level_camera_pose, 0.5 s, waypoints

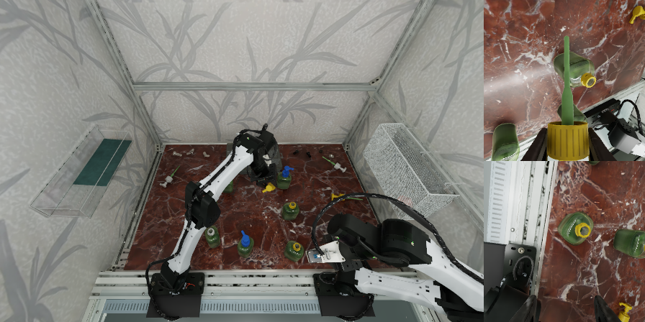R 258 660 173, -27 95 18, -18 -23 96, 47. L 113 684 431, 46 87 -15, 88 -47 -5, 32. Camera 886, -1 77 64, 100 1 0
R564665293473595518482477596047 L528671358546587485588453495032

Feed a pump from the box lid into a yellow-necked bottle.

R567665299470594518471473592047 L532663341547583471588458523000
